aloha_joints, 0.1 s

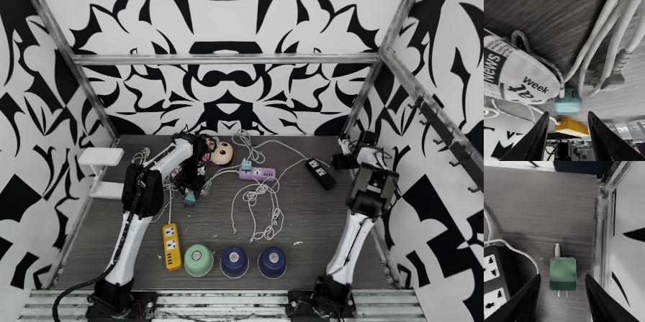R joints -24 138 110 -35 -16 -28, 540 -501 43, 52 6 -85, 12 -99 0, 62. L joints -22 144 128 -91 1 -1, 379 144 48, -29 11 -95, -35 -94 0, 57. Camera -124 -55 883, 63 -1 -78, -1 -100 1
[-0.391, 2.508, 2.232, -1.591, 0.022, -0.025, 0.64, -0.413, 2.401, 1.926, -0.615, -0.276, -0.480, 0.69]

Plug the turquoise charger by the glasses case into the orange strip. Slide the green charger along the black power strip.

[-0.390, 2.554, 2.199, -1.558, 0.023, -0.014, 0.64, -0.412, 2.438, 1.918, -0.596, -0.267, -0.474, 0.69]
